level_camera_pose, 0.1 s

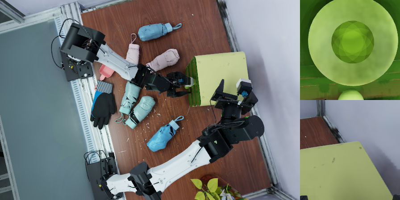R 294 635 87, 31 38 88, 95 -15 -27, 79. L 162 804 112, 92 39 1, 1 0 -100, 54. Camera 915, -1 100 6, 100 1 0
R574659272531538588595485473079 L541701278592539501501500400054

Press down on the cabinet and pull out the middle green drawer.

R571672273527547584595503467079
